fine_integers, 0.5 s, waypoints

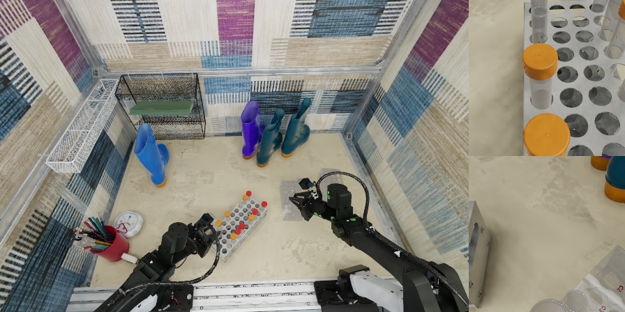R 295 -167 127, 64 61 -47, 69 -72 0, 14. L 190 133 108, 59 -65 -48, -74 -67 0, 35. Camera -107 58 887, 63 -1 -78, -3 -100 -1
29544,-16669,12747,-22321,-8982,-13437,1392,18954,13268,10804,21838,-9767,13010,3522

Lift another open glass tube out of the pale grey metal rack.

29737,-16543,10400,-22558,-9281,-13417,950,18891,13276,10807,21895,-9794,12949,1042
